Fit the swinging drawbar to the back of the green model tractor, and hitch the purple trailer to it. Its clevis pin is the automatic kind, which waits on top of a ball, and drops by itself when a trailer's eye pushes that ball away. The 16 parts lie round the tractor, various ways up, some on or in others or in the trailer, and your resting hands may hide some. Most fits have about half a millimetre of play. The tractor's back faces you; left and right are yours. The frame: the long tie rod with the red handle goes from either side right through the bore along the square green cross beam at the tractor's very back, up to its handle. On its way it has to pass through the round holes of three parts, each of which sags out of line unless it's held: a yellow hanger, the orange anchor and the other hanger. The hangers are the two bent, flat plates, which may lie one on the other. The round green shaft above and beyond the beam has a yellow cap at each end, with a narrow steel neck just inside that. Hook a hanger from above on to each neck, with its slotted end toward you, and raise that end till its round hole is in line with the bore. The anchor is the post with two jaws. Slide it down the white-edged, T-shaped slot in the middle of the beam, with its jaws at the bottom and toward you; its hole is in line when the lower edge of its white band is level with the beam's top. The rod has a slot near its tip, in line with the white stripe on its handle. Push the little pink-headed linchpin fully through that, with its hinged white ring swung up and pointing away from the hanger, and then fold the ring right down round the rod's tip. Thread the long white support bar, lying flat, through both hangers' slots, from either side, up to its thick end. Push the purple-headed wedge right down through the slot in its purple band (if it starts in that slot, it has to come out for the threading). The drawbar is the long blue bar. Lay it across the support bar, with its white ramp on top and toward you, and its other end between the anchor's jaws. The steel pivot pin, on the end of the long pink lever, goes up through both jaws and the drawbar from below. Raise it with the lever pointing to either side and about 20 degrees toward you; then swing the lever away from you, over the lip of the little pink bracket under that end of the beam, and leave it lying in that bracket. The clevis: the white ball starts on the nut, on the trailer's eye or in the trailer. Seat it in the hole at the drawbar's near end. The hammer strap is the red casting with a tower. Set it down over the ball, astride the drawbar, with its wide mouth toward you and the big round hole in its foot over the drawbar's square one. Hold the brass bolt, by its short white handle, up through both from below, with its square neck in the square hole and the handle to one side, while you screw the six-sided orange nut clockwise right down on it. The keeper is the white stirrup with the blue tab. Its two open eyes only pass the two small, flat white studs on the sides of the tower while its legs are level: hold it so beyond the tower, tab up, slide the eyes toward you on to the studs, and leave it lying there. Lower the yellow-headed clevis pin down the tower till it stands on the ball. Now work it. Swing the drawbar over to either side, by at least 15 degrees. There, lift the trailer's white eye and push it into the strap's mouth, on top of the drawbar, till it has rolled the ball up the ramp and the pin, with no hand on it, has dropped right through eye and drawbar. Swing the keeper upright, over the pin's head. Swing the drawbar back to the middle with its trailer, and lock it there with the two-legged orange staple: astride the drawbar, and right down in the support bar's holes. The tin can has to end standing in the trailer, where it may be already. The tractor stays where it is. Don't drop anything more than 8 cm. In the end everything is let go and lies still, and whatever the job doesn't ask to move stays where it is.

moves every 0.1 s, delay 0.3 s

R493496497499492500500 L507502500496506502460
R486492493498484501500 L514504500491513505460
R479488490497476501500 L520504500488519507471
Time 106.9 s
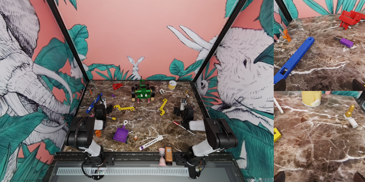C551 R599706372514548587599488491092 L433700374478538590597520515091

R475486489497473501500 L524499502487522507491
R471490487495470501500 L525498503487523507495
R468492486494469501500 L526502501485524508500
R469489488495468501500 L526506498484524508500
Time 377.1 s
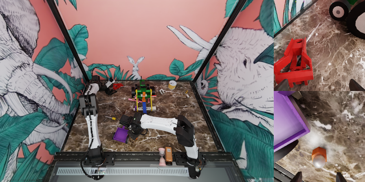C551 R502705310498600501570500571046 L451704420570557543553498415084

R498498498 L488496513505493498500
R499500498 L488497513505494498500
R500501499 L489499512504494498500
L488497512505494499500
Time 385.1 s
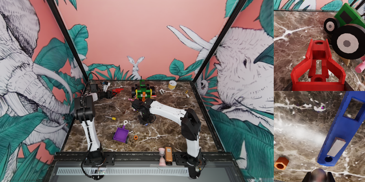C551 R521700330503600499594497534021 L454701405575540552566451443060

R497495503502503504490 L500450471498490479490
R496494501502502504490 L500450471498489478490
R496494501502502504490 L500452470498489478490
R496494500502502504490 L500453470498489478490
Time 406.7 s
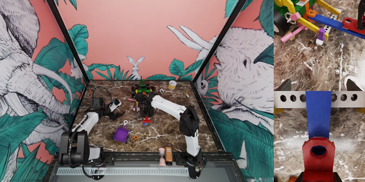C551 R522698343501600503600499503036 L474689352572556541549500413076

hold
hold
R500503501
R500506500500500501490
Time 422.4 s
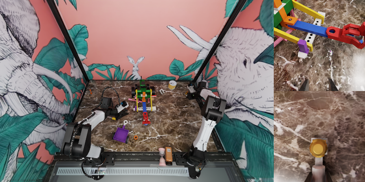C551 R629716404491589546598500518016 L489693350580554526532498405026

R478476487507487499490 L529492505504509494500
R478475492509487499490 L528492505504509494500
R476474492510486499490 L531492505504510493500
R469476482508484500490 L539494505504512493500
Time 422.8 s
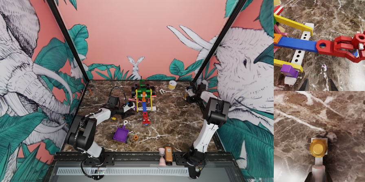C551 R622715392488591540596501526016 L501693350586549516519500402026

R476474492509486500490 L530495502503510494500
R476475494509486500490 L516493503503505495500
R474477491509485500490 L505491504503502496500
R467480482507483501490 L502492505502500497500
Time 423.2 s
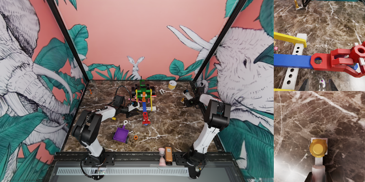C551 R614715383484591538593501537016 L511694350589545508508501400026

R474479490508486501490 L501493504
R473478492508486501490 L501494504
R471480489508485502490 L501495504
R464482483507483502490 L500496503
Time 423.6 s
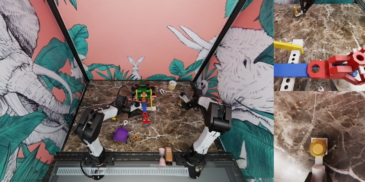C551 R607714376479591536588501548016 L514693350590543505505502400026

R472482491507486502490 L500497503
R472482492507486502490
R469483490507485502490
R462484483506482503490
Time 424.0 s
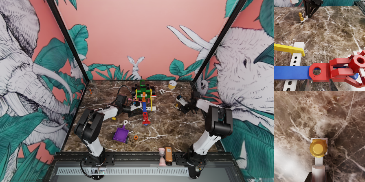C551 R598714368475591533581501559016 L514692351591541505505503400026

R470483490506486503490
R469483492506486503490
R466485489505485503490
R458487483504482503490
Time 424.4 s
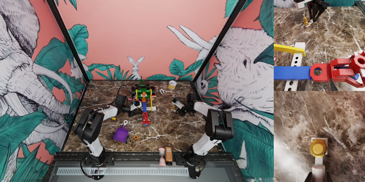C551 R590714362471591530572500569016 L514691351591541506505503400026

R469486489504486503490
R469486490504487504490
R466487489504486504490
R458487484503483504490
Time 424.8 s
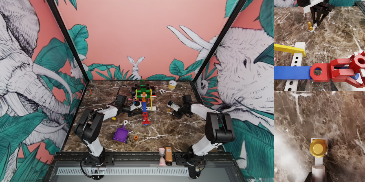C551 R580713357467591526562500579016 L514691351591541506505503400026

R453487485503481504490
R454487487503481505490
R455487488503482505490
R455489492502483505490
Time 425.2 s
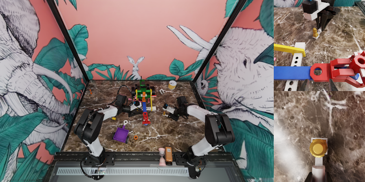C551 R570714351464591520550500587016 L514691351591541506505503400026

R457490496502484505490
R460490501502486505490
R465489506502488505490
R474487508503492505490
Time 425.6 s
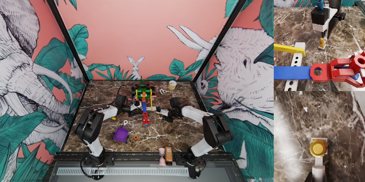C551 R557714346461591514534501594016 L514691351591541506505503400026

R478489509503495505490
R480492509502497505490
R480494511502497505490
R480493513503498505490
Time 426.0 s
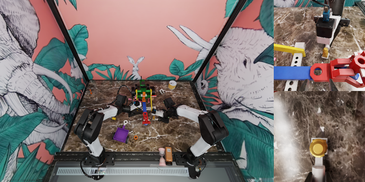C551 R549715345460591509524501597016 L514691351591541506505503400026

R481491514503499506490
R482493512503499505490
R483494511502500505490
R484495510502500504490
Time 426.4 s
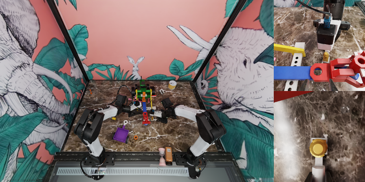C551 R546716345459591508521501598016 L514691351591541506505503400026

R487494509501500503490
R490494508
R492494507
R493494506
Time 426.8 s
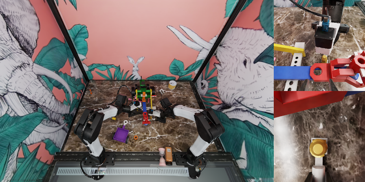C551 R543717346457590509521500598016 L514691351591541506505503400026

R493494506
R494494505
R496494504
R497495502
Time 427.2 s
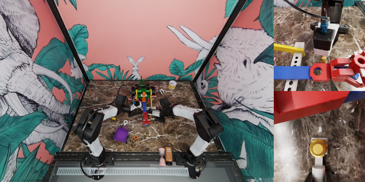C551 R542717347457590509521500598016 L514691351591541506505503400026

R498496500
R499497499
R499498499
R499497500
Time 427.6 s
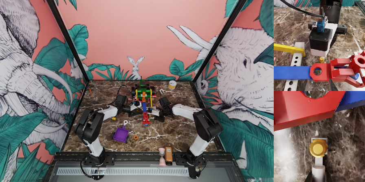C551 R541716348457590510521500598016 L514691351591541506505503400026

R498497500
R499497501
R499498501
R499498501
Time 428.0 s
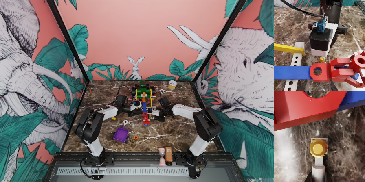C551 R541716348456590509521501598016 L514691351591541506505503400026

R500498501
R500498501
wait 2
R497499502 L500504497501494496480
R495500503 L500508493502487491480
R493501503 L500510491503483488491
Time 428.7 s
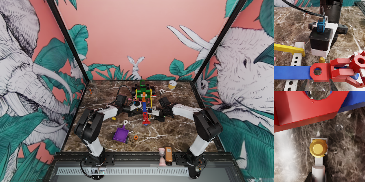C551 R541716347456589509521501598016 L514691351591541506505503400026

R493503503 L503499496506482487500
R494506502 L508482504511484486500
R496507502 L507477509511488488505
R497508502 L505482506509488489505
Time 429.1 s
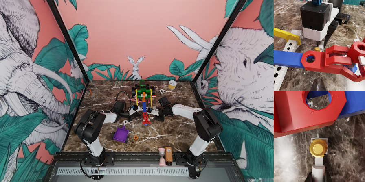C551 R540715348455589509520500598016 L512700347591539514516497401001

R498509502 L503488503507488489505
R498510502498501498490 L503496497505488490505
R498510502 L502497497504488490505
R499510502 L501490501506491492500
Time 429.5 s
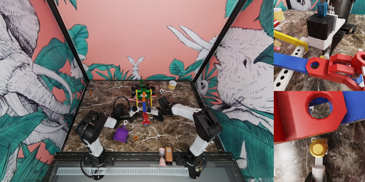C551 R538714348455589510520500598016 L513698348592529528528502404001

R501510500 L501486503506494493500
R501510500 L501485503506496495500
R501510500 L501490500504498496500
R501510500 L501494498502499498500
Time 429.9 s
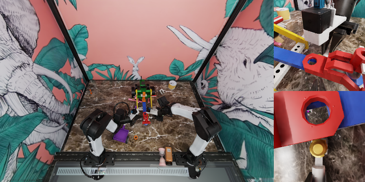C551 R538715349455589509520500598016 L514700346590525536537501407001

R501508500 L500495497
R501504501 L500497496
R501501502 L500497497
L501496499
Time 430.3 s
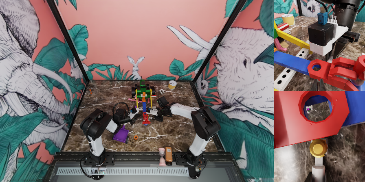C551 R538716348456589508521502598016 L514698348590521539539503408001

L501496500
L500496500
L500497500
L500497500
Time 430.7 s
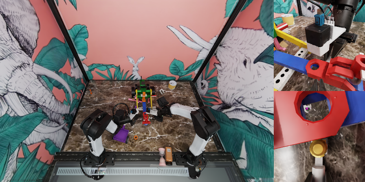C551 R538717349456589508521501598016 L514698347590521539539503408001

hold
hold
hold
hold
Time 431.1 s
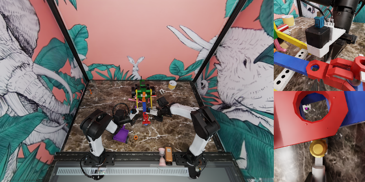C551 R538717349456589508521501598016 L514697347590520539539503408001

hold
R497501500
R494501501
R491501502
R490501501
R490501500500500500490
R491501500
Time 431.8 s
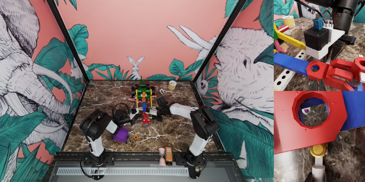C551 R537717349456589509521500598016 L514697347590520539539503408001

R493501500
R493500500
R493500501
R493500500
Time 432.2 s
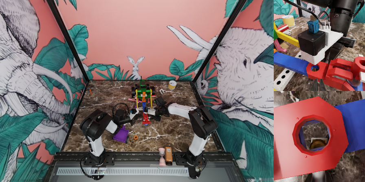C551 R534717350456589509520500598016 L514697347590520539539503408001

R496501500
R498501499
hold
hold
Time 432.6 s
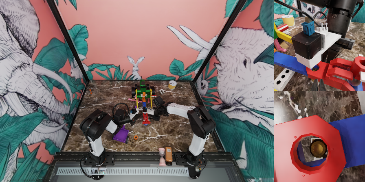C551 R532717350456589510520500598016 L514697347590520539539503408001

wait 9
R499499499501496503490
R498498500503493507490
R499498499503494507490
R500497499502495505490
R501497500502497504490
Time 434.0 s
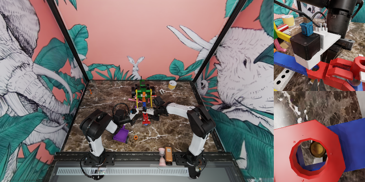C551 R531717351456589509520500598016 L514697347590520539539503408001

R502496500502498503490
R502496500501498503490
R502496500501498503490
R502496500
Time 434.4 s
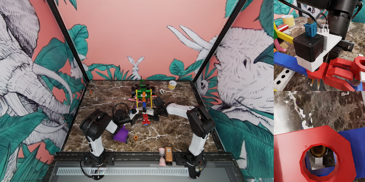C551 R530717350453588509516499599016 L514697347590520539539503408001

R501496500
R500496500
R500496500
R500495501
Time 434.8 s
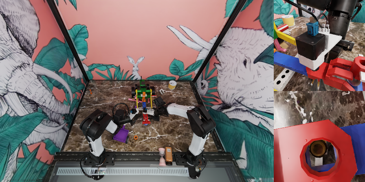C551 R530718350451587508515500599016 L514697347590520539539503408001

R500496501
R500496501
R500498501
hold
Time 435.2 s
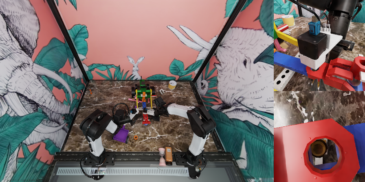C551 R530717350450586508514499599016 L514697347590520539539503408001

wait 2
R501499502
R501497503
R501497503
R500497502
R498497503
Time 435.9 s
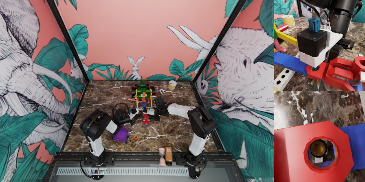C551 R531717350450586508515499599016 L514697347590520539539503408001

R498496503
R498496503
R498496503
R498496503
R498497503
R498498502
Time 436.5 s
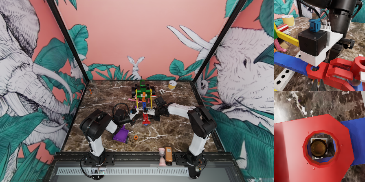C551 R531717350451587508515500599016 L514697347590520539539503408001

hold
hold
hold
hold
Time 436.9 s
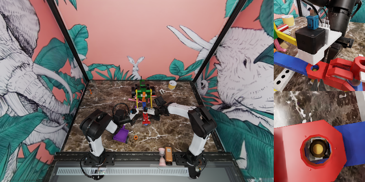C551 R531716351450586508515499599016 L514697347590520539539503408001

hold
R500499499
R500498499
R500498500
R500498500
R500497500
R500498500
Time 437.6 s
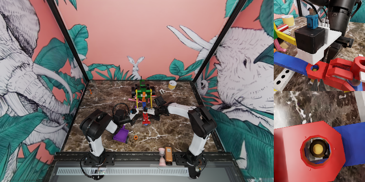C551 R531716351450586508515499599016 L514697347590520539539503408001

R500498500
R500498501
R500498501
hold
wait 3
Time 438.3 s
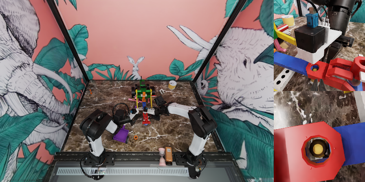C551 R531715351450586508515499599016 L514697347590520539539503408001

hold
R500498500
R500497500
R500497500
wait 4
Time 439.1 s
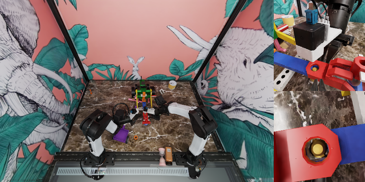C551 R531714351450586509514499599016 L514697347590520539539503408001

R500499500 L505502502
R500497500 L509503503
R500496499 L511504504
R500497500 L508507504
R500498500 L506510505
L506510505
L508509506
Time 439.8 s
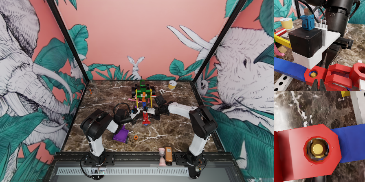C551 R531713351450586508514499599016 L517696347591519537537504407001

L508509506
L507509506
L504509505
L501509504
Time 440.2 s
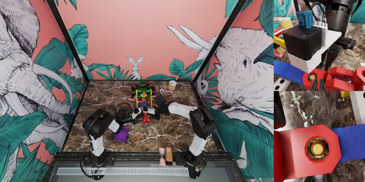C551 R531713351450586508514499599016 L519697348591519537537504407001

L500508503
L500507503
L500507503
L500507503
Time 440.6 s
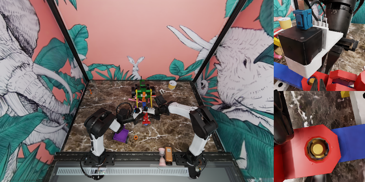C551 R531713351450586508514499599016 L520697349591519537537505407001

L500506502
L500504501
hold
hold
hold
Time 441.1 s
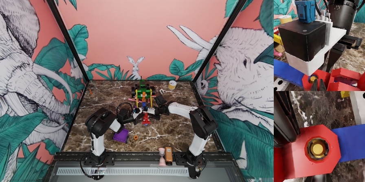C551 R531713351450586508514499599016 L520699349590520539539503408001

hold
R500498500
R500496500
R500497500
R500498500
hold
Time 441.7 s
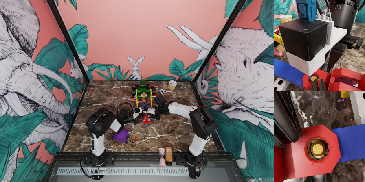C551 R531713351450586508514499599016 L520699349590520539539503408001

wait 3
R500498499
R500496499
R500496500
R500497500
hold
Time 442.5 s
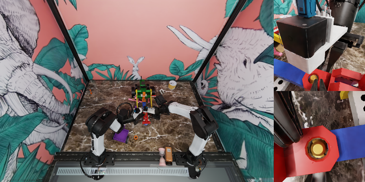C551 R531712351450586508514499599016 L520699349590520539539503408001

hold
hold
R500498501501496500490
R501496502501492500490
